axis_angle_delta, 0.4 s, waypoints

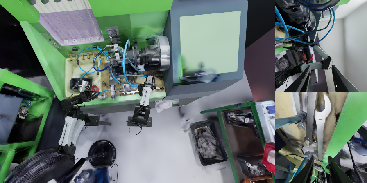R 263 -230 66, 16 33 -93, -95 -20 -23, 38. L 170 61 354, 33 -93 14, -19 8 98, 53. Camera -57 -218 1265, 25 1 -97, 1 -100 0

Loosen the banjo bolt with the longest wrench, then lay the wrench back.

right position: 0.4 0.7 -2.1; rotation: -0.50 0.49 -0.72 0.4; gripper: 3.8
left position: 0.0 0.0 0.0; rotation: 0.01 0.78 0.63 0.1; gripper: 5.2
